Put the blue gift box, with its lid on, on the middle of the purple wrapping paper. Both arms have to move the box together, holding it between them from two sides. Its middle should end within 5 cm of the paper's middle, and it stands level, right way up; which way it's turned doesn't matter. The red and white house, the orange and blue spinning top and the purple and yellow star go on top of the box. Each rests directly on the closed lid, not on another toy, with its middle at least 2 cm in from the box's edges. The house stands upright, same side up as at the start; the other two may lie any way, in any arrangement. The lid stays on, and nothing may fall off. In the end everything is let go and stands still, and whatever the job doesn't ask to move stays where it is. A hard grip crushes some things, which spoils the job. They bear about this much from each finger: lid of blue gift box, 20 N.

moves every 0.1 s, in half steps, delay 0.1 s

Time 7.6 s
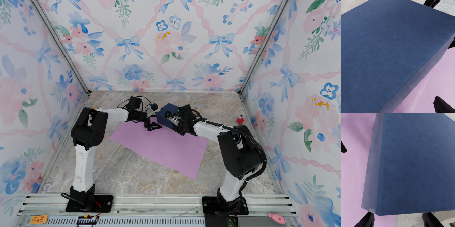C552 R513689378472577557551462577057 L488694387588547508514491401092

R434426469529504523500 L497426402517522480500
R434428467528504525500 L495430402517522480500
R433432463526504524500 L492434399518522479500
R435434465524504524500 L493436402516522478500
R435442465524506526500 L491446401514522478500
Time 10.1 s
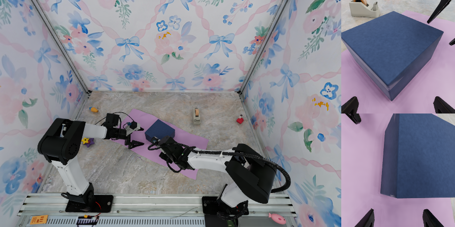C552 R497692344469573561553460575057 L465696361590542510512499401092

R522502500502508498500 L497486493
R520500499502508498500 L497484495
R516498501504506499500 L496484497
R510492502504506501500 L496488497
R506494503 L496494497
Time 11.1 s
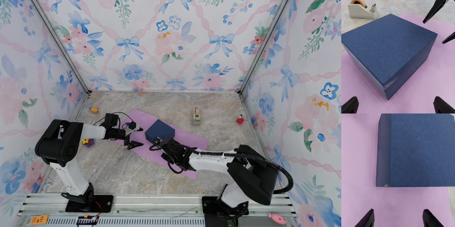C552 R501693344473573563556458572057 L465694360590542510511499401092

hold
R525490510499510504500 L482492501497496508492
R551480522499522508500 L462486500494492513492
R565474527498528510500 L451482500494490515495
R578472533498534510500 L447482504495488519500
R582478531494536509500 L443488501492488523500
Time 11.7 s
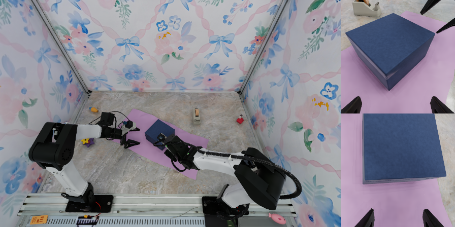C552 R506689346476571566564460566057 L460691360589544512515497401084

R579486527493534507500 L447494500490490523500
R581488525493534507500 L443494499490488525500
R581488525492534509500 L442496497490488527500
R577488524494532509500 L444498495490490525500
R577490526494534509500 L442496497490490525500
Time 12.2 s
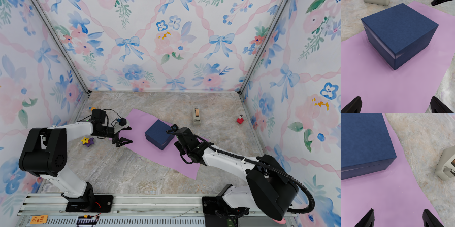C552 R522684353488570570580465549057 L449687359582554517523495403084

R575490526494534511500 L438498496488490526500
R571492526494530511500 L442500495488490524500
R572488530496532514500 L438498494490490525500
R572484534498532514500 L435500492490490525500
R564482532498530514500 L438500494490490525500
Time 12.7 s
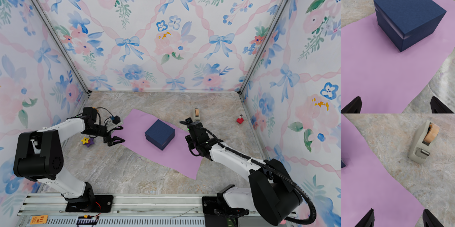C552 R538684358501572570591470529057 L438686359575564520531493405084

R565480537500530514500 L436500494490490525500
R567486539497530516500 L436502494488492526500
R565492537498530514500 L438502494488492524500
R567498537496530514500 L436504492488492524500
R569500537495530515500 L433508489488490524500
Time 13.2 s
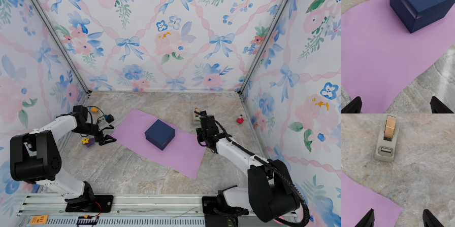C552 R553682364512572568597477508057 L427684359565573523538494408084

R567498537498530514500 L437508490488490524500
R569496539498530514500 L434508494488490524500
R571498540497530516500 L432506493488492526500
R569498537498530514500 L434508494488492524500
R571502538498532514500 L433512491486490524500
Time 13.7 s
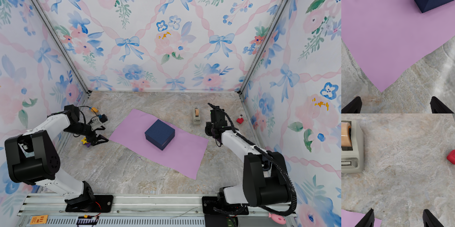C552 R568682371521574564598484486057 L415685359554580524546495411084

R571506536497532516500 L431516489484490524500
R569506535497530516500 L435516492484492522500
R576508534497532516500 L432518493484492524500
R575508536497532516500 L433524491482490523500
R571510536498532514500 L437526490482490521500
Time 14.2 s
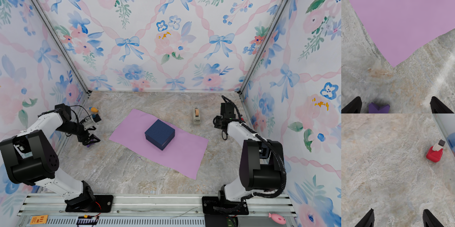C552 R583682377530576558593491465057 L403685358543587525553498415084

R574512534496532514500 L435526490482490521500
R572514532496532514500 L435526492482490521500
R573516528496532514500 L436524492482490521500
R552514516496524512500 L453522492485494516500
R542514513496520510500 L461520494486494514500
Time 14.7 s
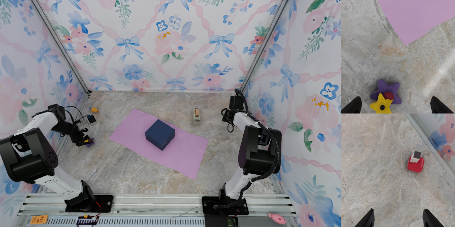C552 R597684384536578551584497446057 L393687357532592523559500419084

R539514512494518509500 L462520494486496512500
R542512515497516508500 L462518496486496512500
R541514511495516507500 L464518494486496512500
R533514507495514505500 L471518493488496510500
R529512509495512505500 L475516494488496510500
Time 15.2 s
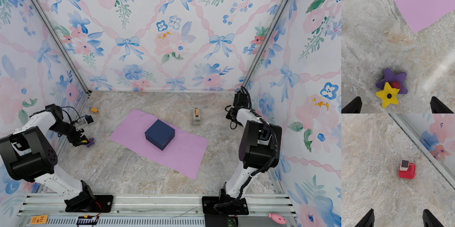C552 R603685386538580547578500438057 L388688357526594521561501421084

R527512506495510505500 L475516494489496508500
R530512505495510503500 L474516496489496508500
R532512505495510503500 L474516496489496508500
R526514504495508503500 L476516498491496507500
R522512503495506503500 L482514497491498507500
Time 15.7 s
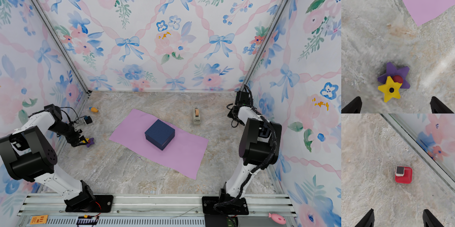C552 R606685387539580545575501434057 L385689356523595520562501422084

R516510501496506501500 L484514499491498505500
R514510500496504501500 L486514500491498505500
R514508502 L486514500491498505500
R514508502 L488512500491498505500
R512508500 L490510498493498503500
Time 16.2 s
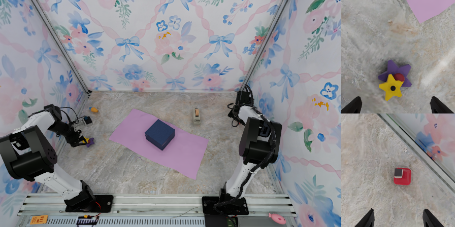C552 R607686388539581544574501433057 L384689356522596519563501422084

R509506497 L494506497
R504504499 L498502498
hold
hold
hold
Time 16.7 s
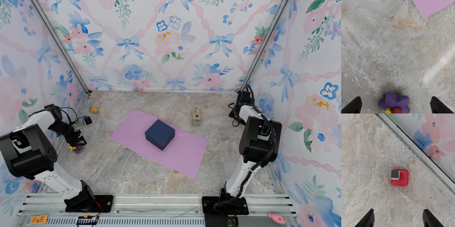C552 R608687388539582543573501432057 L383690356520596517563501422084

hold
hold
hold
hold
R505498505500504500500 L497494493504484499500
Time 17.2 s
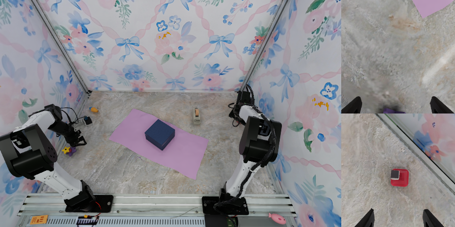C552 R608687388539582543573501432057 L383691356520597517563500422084

R508498511500510500500 L492490489508470499500
R508504511500514500500 L489486482512456498500
R507512507500516502500 L488476484518450499500
R502522500500516502500 L487472490522448500500
R502524500500518502500 L486474496522448500500
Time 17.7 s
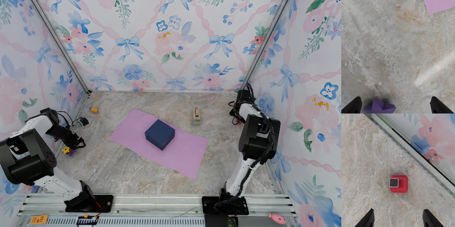C552 R611687390542581540569501428057 L381690351517596521578500437084

R503524505500514502500 L486478496522446500500
R505522509502510500500 L485478494522446500500
R504520511 L481480491524446500500
R506518511 L477480490524446500500
R508518515 L475484490524446502500
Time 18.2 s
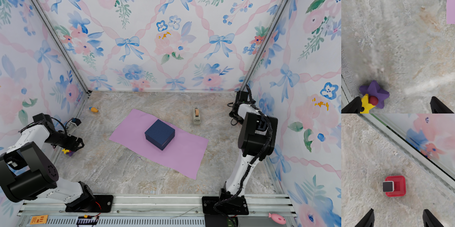C552 R612693390544582536564500423057 L379687347508594533594503467084

R509516518 L475486490522446502500
R511516520 L473490490522446503500
R515514519 L469492489521444505500
R515514519 L467496489523444506500
R515516519 L465496488523442506500
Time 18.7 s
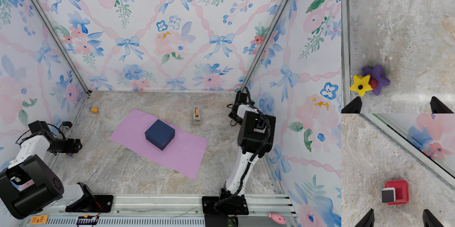C552 R614697392544582536563500423057 L376688342497591542600503500084

R513516518 L465496490523442508500
R511518518 L464496494523442508500
R511516518 L466496495523446510500
R509514518 L468496497521450509500
R507510517 L472492500521458509500
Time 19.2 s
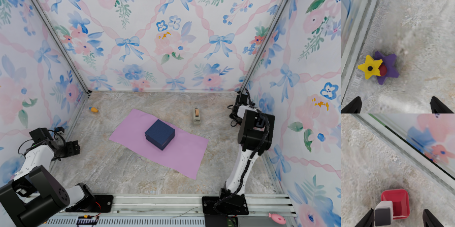C552 R616701394545582535562500422057 L373690337483588544594501534084

R506510515 L471492501521462509500
R506510515 L473492502519462509500
R506512515 L474494500518464511500
R504508515 L477490502517472511500
R500504512 L481488507515482510500
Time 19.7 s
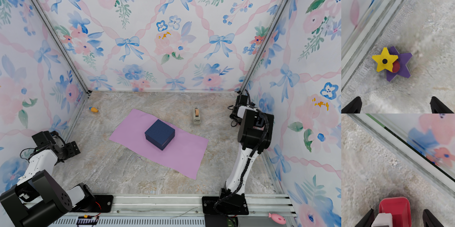C552 R618704395545582535562500422057 L371692335473586543584499555084

R498500510 L484484512512490512500
R498498510 L486484512510494512500
R499500508 L488486510510498512500
R499500508 L489488508508498511500
R497500508 L491488509509500509500
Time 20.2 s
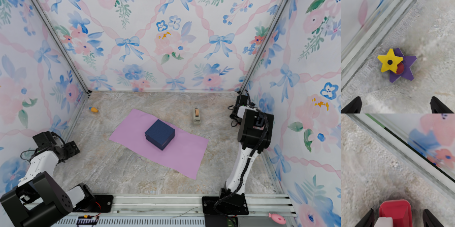C552 R618704396545582536563500422057 L369692335469584544580498560084

R497502506 L492490509505500507500
R498502502 L497494506
hold
hold
hold
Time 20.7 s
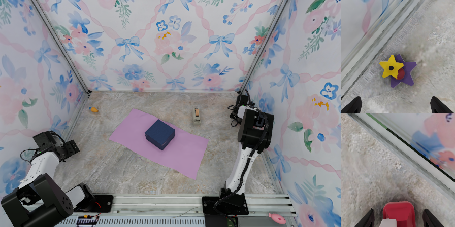C552 R618704397544581538564501423057 L368690336466582546580500560084

hold
R500502498498500500495
R500502498498500500495
R500502498498500500490
R500500498498500500490
R500500498498500500490
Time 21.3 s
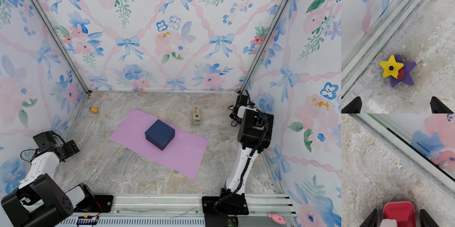C552 R618704397544581538564501423047 L368690336466582546580500560084

R500500498498500500490
R500500498500500500490
R500500498500500500490
R500500498500500500490
R500500498500500500495
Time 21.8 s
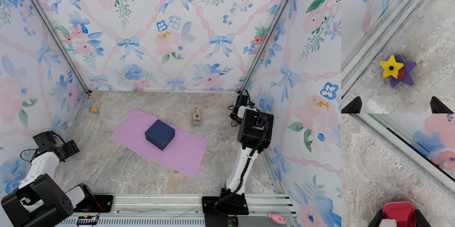C552 R618704397544581538564501423036 L368690336466582546580500560084

R500500498500500500495
R498470498500498500495 L498502500500504498500
R494440497500498500505 L495502503500506500500
R494438497 L495502503500506500500
R470428497502492500500 L495502505500508500500
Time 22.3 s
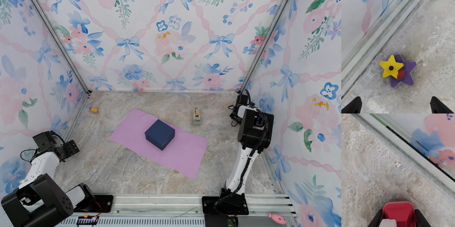C552 R618704396543583536564500423036 L368690336466582547580500560084

R444420497506486499500 L493504507500510500500
R426418496506482499500 L492504509500510500500
R404432495506480499500 L492504511500512500500
R396454491504480501500 L492502511502512502500
R395470483502482500500 L492500513502512502500
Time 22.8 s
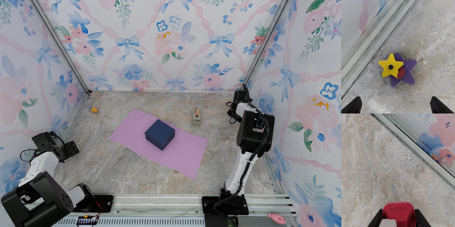C552 R608694395541582540570500428036 L368692336468583546582500557084

R428476484502490500500 L492496513504510503500
R431470487504492501500 L492500513504510503500
R427462488508492499500 L492500513504512503500
R414462482506490499500 L492502513504512503500
R429464487506492499500 L494502511502510502500
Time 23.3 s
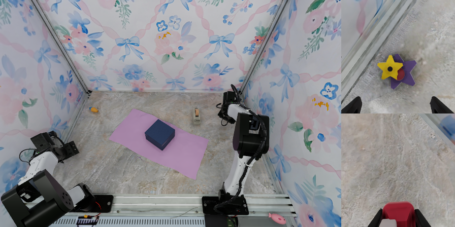C552 R593693393536583542577499436036 L368692336470582548584500554084

R431464489506494499500 L494504511502510500500
R432466483506494499500 L492506511502510500500
R421468477504494499500 L492508511502512500500
R432468481506494499500 L492504511504510503500
R434466483506494499500 L494504513504508503500
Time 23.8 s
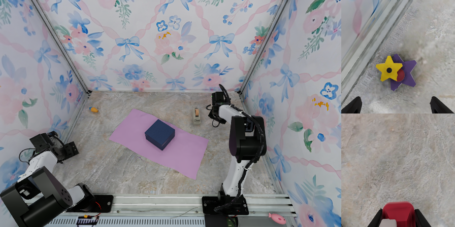C552 R577691392532583545582500443036 L367693337472583548586500551084

R432468479506494499500 L494506515504508503500
R421468477504494499500 L492510515504506501500
R434470481504494499500 L494508513504506501500
R436470482504494499500 L494508513504506501500
R436466482506494499500 L492506513
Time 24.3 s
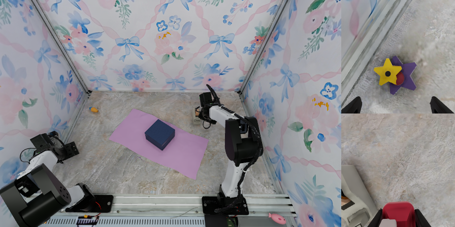C552 R563689390528583548587500450036 L367694338473583549587500549084

R424460480508494499500 L492510513
R436460484508494499500 L492508511
R435460486508494499500 L492508511
R435458488508496499500 L492508513
R423454488508494499500 L492510513
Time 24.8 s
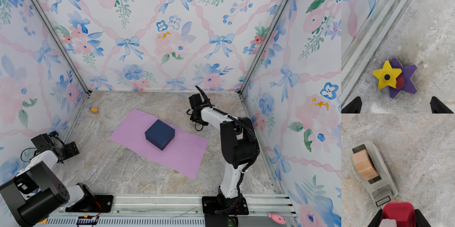C552 R550689387525584549590499456036 L367696339473582550587499549084

R436456494510494502500 L494508511
R436460492508494501500 L494508513
R437466488506496499500 L492508513
R423462488506494499500 L492512515
R433472489506494499500 L494508513
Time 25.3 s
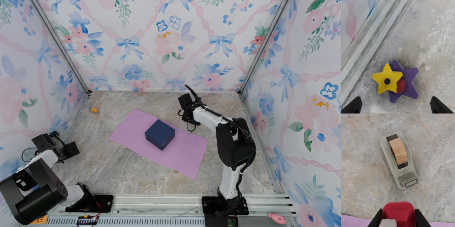C552 R536684386521583552593500463036 L366697339473582550587499549084

R437482486504494499500 L494508513
R438490484500496498500 L494508513
R425488486501494496500 L494512513
R437486488502494498500 L496510512
R437486486502494498500 L494508513
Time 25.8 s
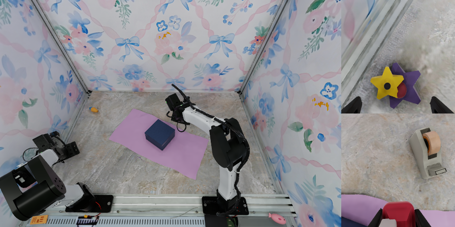C552 R521681384516582555596502470036 L365699340473582550587499549084

R438486484501494496500 L494508513
R423482486503492496500 L494512515
R438486484503494496500 L494508513
R440488482501494496500 L494508513
R440488484501494496500 L494508513
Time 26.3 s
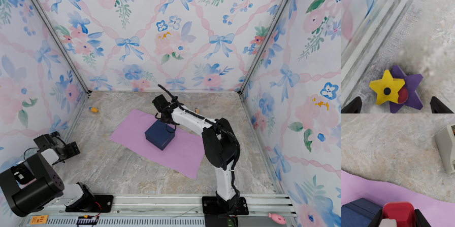C552 R506679382511582556598502478036 L364700341473582550587499549084

R427486486501492496500 L494512513
R440488482500494498500 L496510514
R448500482501494496500 L496510514
R460508483501494496500 L496508514
R459512487501494496500 L494508513
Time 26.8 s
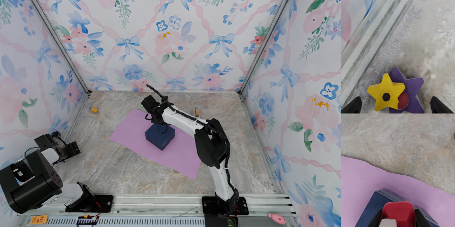C552 R494678380507582557599502484036 L364702342473582550587499549084

R459512487503492496500 L494508511
R465504490504494499500 L494508511
R477506494 L494508511
R484506499 L496508512
R488510502 L496508512
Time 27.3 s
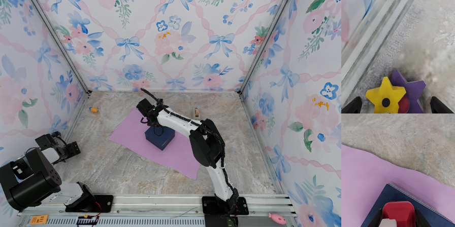C552 R489681379506583556599501488036 L363703343473582550587499549084

R492516501 L496508512
R494522497 L494508509
R497526495 L494508509
R497522493 L496506510
R495514495 L496506510
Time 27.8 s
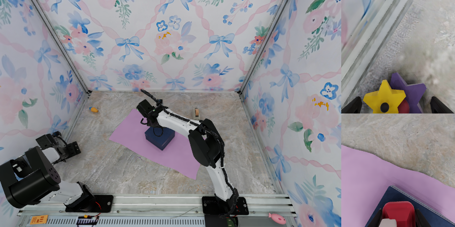C552 R488683379505582557599502488036 L363704343473582550588499548084

R495510495 L497504508
R495508495 L497504508
R497508493 L497504506
R497508493 L497504506
R497506493 L497504506
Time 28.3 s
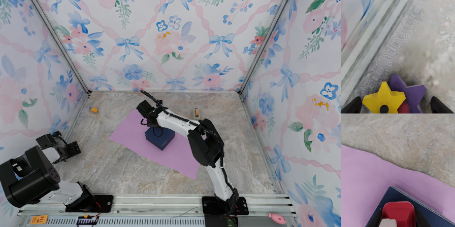C552 R488684379505582557599502488036 L363704344473582550588499548084

R499504496 L497502506
L497498504
hold
hold
hold
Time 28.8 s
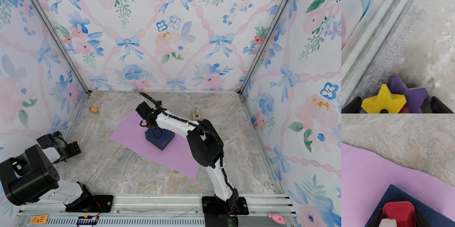C552 R487684379506581558599501489036 L363705344473582550588499548084

hold
hold
R500500500498500500523 L500498502500500502495
R500500500498500500523 L500498502500500502495
R500500500498500500514 L498498500500500502490
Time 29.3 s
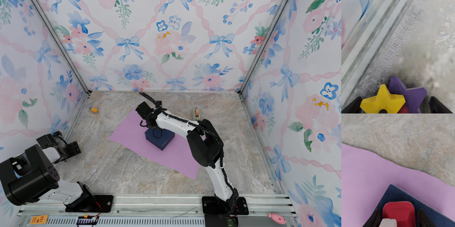C552 R488684379506581558599501489051 L363705344473582551588499548080

L498498500500500502490
L498498500500500502490
L498498500500500502490
R500496500 L498498500500500502490
R498494502 L498498500500500502490
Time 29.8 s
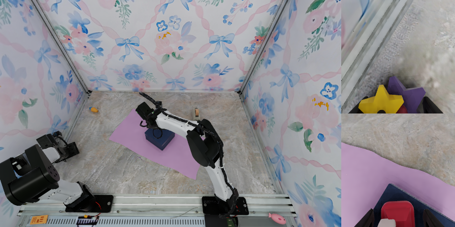C552 R488685378507582557599500488058 L363705344473582551588499548065

R498496502 L498498500500500502495
R498496502 L498498500500500502495
R500482500 L500468500500500500495
R500464500 L502438500500502500505
R500448500502500502500 L529426507500508500500
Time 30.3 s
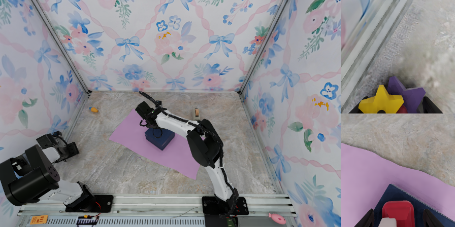C552 R488683379507582557599500488058 L363703344473582551588500548065

R500442498506500503500 L557434509500512500500
R505446495506500503500 L579464502493514495500
R509436493507500505500 L586488496489512490500
R509420493511500508500 L584498495489508490500
R509404493515500510500 L585496499493506491500
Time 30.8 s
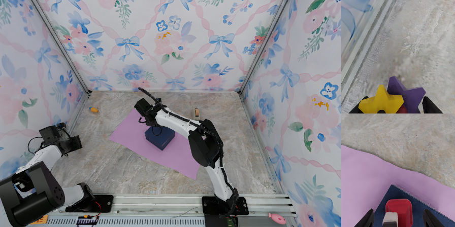C552 R488679379507582557599500488058 L374691349477580556593502536065

R507414497515500510500 L558500495495500493500
R513416492515500510500 L556502493495498493500
R521420485515500508500 L562504492493498493500
R529420480517500509500 L580502497493502495500
R525436482513500506500 L556504493493498495500
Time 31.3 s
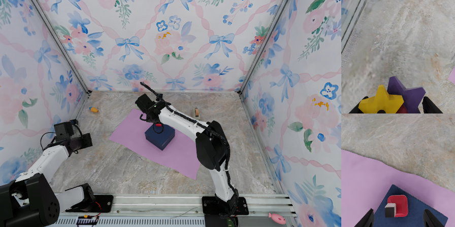C552 R489669377503579561599505489058 L389688352483580558596501527065

R529442480515500506500 L550502492495496495500
R534450479515500506500 L551498496495496495500
R543450470515500506500 L572492503496502497500
R529448482515500506500 L550492502
R531444485517500509500 L544488505498496498500
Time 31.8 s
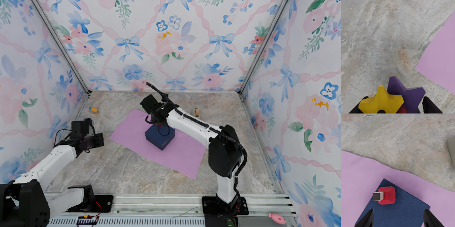C552 R495663372501577564599508488058 L405688353489581557598500518065

R535452481517498507500 L550488506498496498500
R547460471515498506500 L569488511496500497500
R550456467519498507500 L577490512496502497500
R549454471521500509500 L571492511494500499500
R551458474521500509500 L571492509496500499500
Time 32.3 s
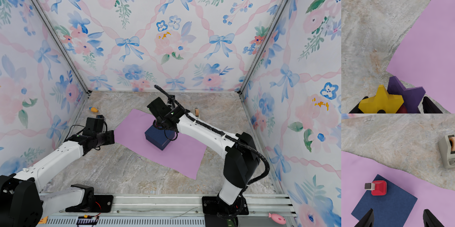C552 R502658366499574567599511490058 L420685356494581559599499511065

R551464474521500509500 L571490511496500499500
R553470474521500509500 L569490511496500499500
R553474474521502509500 L569492513496500501500
R551476474515502506500 L569492513496500501500
R551480474508502501500 L571494511496500501500
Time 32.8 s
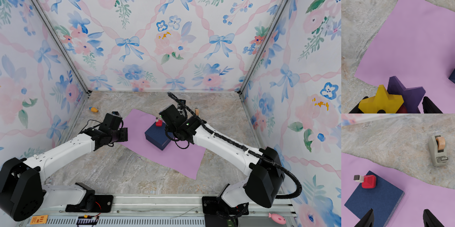C552 R512656358496569572598516491058 L438682359500581559600498502065

R553484474502500498500 L571492513496502501500
R556498466497500493500 L571492513495502503500
R559510461491498492500 L571494513495502503500
R556518456489496492500 L569496511495502503500
R556522456487496492500 L569498511495504505500
